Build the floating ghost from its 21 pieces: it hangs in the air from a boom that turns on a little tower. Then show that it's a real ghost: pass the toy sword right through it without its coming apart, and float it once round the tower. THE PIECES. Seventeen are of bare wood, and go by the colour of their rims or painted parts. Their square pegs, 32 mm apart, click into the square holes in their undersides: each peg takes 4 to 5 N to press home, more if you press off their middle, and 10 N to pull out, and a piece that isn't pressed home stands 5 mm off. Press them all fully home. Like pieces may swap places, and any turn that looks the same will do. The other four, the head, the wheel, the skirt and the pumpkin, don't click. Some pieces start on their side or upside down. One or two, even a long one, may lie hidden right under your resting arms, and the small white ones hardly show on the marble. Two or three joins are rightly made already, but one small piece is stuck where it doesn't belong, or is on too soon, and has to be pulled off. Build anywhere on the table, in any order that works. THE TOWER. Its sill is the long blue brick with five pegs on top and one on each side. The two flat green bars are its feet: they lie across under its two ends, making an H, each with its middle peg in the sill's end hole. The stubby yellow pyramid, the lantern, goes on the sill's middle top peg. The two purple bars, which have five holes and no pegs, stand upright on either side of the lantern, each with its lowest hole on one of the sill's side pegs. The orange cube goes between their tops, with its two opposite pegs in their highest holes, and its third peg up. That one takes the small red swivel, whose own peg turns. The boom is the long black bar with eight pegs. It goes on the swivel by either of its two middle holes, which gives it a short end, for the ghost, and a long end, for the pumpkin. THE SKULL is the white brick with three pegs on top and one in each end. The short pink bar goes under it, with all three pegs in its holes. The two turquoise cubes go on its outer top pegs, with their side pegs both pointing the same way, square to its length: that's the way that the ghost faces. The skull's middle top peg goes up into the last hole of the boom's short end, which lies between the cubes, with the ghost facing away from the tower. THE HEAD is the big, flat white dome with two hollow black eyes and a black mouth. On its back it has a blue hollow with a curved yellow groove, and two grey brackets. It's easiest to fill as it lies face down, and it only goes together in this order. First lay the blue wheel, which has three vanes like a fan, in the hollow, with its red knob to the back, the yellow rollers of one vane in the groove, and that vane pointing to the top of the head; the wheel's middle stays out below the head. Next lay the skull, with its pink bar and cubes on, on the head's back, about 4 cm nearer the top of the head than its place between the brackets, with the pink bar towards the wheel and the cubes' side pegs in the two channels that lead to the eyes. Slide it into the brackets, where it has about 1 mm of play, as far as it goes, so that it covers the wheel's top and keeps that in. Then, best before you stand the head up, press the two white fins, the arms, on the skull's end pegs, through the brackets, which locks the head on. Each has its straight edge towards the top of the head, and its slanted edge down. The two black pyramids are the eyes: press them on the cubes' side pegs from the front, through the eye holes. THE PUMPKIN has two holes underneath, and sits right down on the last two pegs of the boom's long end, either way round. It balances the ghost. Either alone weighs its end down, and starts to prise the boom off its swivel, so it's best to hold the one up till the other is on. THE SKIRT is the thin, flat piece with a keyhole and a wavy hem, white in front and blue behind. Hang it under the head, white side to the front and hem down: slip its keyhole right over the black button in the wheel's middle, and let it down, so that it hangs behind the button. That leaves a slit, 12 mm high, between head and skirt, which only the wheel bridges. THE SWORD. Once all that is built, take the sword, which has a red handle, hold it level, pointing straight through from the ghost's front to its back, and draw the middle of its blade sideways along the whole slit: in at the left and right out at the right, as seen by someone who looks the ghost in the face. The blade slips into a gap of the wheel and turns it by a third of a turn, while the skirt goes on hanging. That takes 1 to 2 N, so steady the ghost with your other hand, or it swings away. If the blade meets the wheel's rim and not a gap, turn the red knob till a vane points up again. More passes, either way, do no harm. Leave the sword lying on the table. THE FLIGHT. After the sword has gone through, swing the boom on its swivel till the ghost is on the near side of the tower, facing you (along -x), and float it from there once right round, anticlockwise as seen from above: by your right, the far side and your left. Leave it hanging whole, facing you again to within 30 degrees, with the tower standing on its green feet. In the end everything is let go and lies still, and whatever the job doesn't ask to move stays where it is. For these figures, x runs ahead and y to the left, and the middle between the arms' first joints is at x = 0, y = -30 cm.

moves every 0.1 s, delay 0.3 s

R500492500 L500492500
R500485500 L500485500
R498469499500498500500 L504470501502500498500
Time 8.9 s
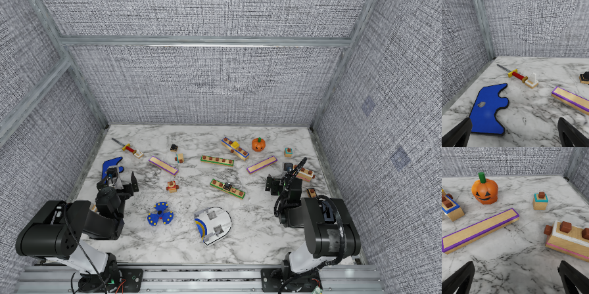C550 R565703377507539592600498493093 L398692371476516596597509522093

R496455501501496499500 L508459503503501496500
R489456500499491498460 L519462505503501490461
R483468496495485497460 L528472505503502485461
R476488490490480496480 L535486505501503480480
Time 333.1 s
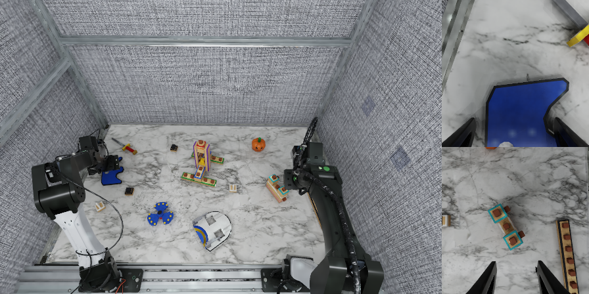C550 R566677355501588547600499500044 L368717398488587547596499527084

L501498505
L501498505
L501498505
L501498504
L500498503
L500498502
L500498502
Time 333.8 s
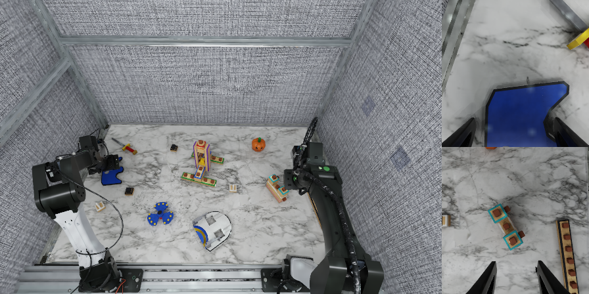C550 R566677355501588547600499500044 L368717398488587548596499526084

L500498501
L500498501
L500498501
L500498501
L500498501
L500498501
L499498501
L499498501
L499498501
hold
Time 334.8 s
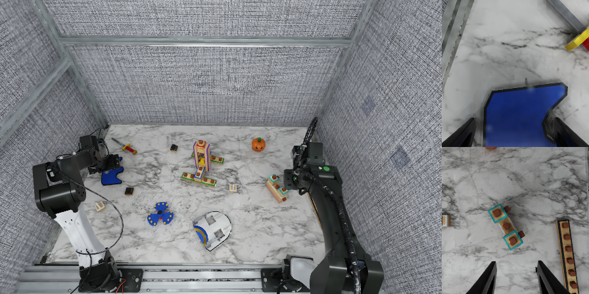C550 R566677355501588547600499500044 L368717399488587548597499526084

hold
L499499500500500500460
L499499500500500500460
L499500500500500500460
L500502497499499500460
L500502497499499500460
L500502497
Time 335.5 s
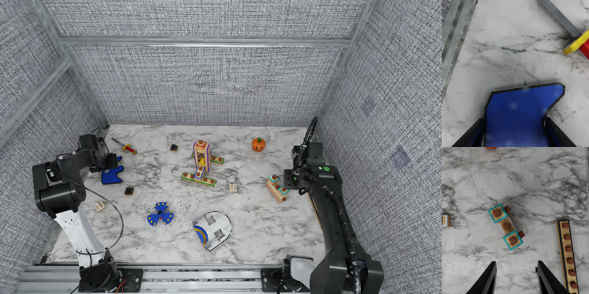C550 R566677355501588547600499500044 L368716400488586549597499526066

L500502497
L500502497
L500502497
L500502497
L500502497
L500502497
L500502497
L500502497
L500502498
L500502498
L500502498
L500502498
L500502497
L500502498
L500502498
L500502498
L500502498
L500502498
L500502498
L500502498
L500501498
R494500499502501502540 L500495498
R487500499505502504540 L500489499
R476499497510505508520 L507476497502500498490
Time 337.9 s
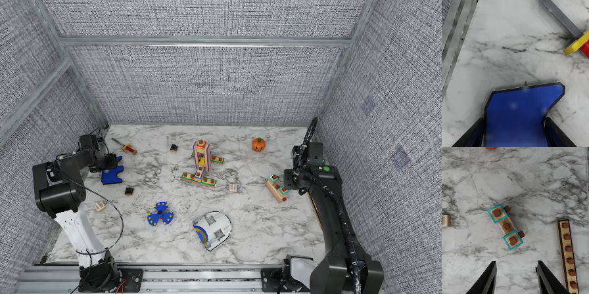C550 R566677355501588547600499500044 L368717400487586549596499527066

R466498495515507512500 L514463496505499497490
R473496498514507510500 L515462497505500497490
R479494501513508511500 L523455499511500494490
R481494505513509512500 L529454501515499492490
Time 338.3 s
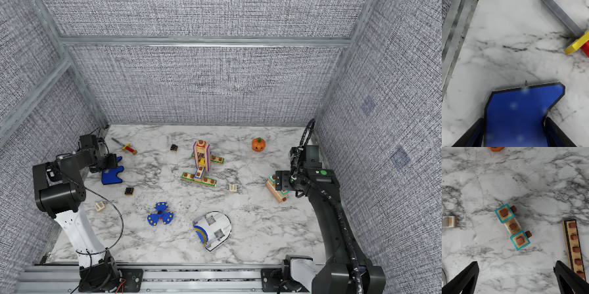C550 R561678354498586551600503499084 L368716399487587548596499527066

R478496503513509513500 L537455498517498489490
R483495503510507510500 L530459506516500490490
R484493504511507511500 L532457510518500489490
R484493505511508513500 L534457509520500487490
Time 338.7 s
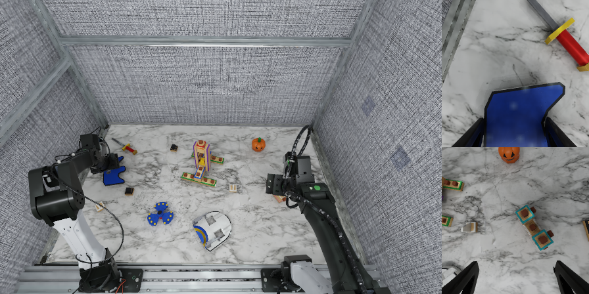C550 R553678352491579560599514496084 L375710394489586549596496529066

R479495501511507514500 L540456503520500485490
R484494503510506512500 L533458507518501487490
R485492504510506513500 L535455511519502486490
R483492505510506514500 L538456509520502484490
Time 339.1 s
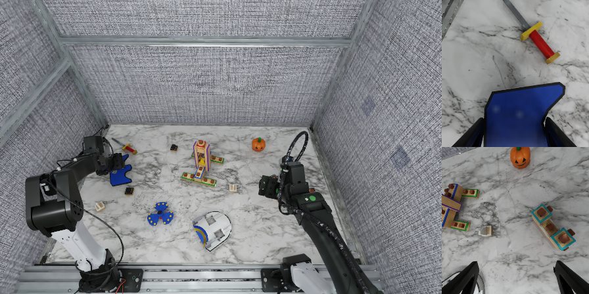C550 R546677351485573566596526493084 L384704391494583556594486531066

R478493503511505516500 L544457503520502482490
R484492504509505513500 L534460506517503486490
R486491504509505514500 L535457508518504485490
R484489505510505516500 L537457507518504483490
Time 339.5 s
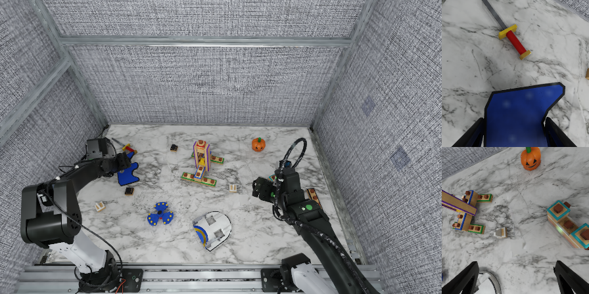C550 R539677350478567571592538493084 L394699389502577564591473530066

R479491503510504518500 L543458502518504481490
R477490502510504520500 L549455501518505480490
R477487504510504521500 L550453503519506479490
R479486504510504521500 L547454503518506479490
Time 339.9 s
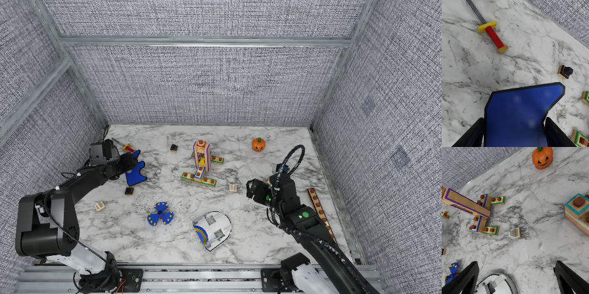C550 R533677349471560575587550494084 L404694387510570570587459528066

R479485504509504522500 L546455501517507478490
R478485504508503523500 L548455500516507477490
R479484504508503522500 L546456500515508477490
R479484503507502523500 L548455499515509477490
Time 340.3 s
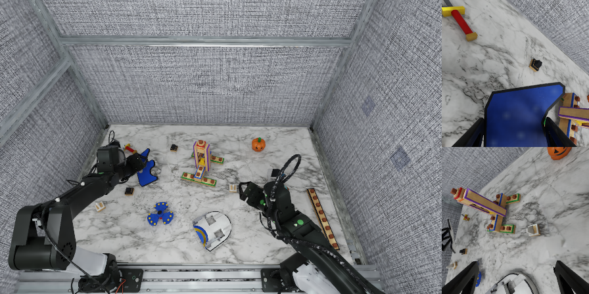C550 R526678347462551577577564496084 L417690385522562576580444522066

R477484503507501524500 L548455498515509476490
R480485503506501522500 L545456497514509477490
R479484502506500523500 L547455496513510476490
R478482502506500525500 L548454496513511476490
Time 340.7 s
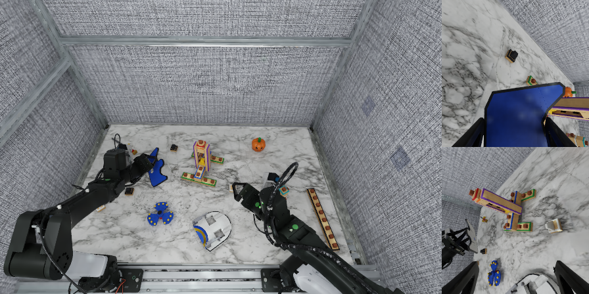C550 R519677347453541578564577498084 L430686382535552578569430516066

R480482501506500523500 L544456496513511478490
R479481501505499524500 L546457494512512477490
R479479501504498526500 L547458493511513476490
R482479501504498524500 L543461494510512478490
